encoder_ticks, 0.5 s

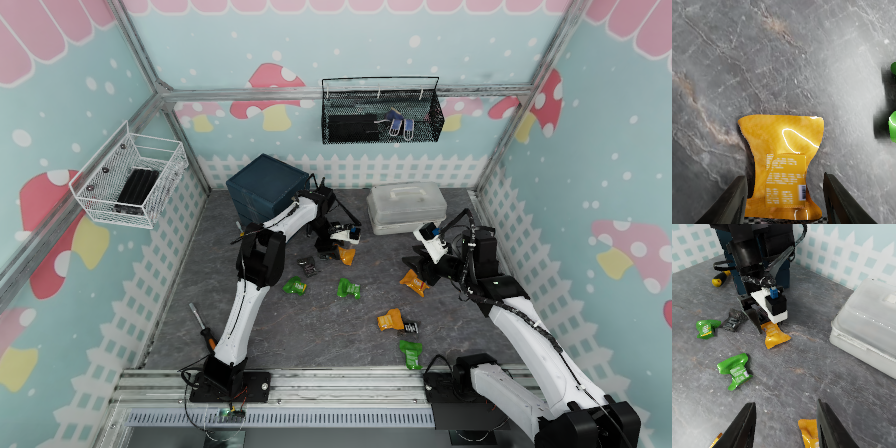R joints 9 53 41 -23 -32 -20, 277 -173 214, 61 62 -49, 71 -71 -1, 44. L joints -26 141 123 -67 28 80, 412 21 36, -14 -44 -88, -96 27 2, 55. Camera -136 30 859, 63 0 -78, 0 -100 0
2145,2646,2516,1789,1681,1825,44,1751,3656,3442,1284,2362,2953,55

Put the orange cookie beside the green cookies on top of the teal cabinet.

2145,2646,2516,1789,1681,1825,44,1745,3667,3414,1326,2346,2957,56
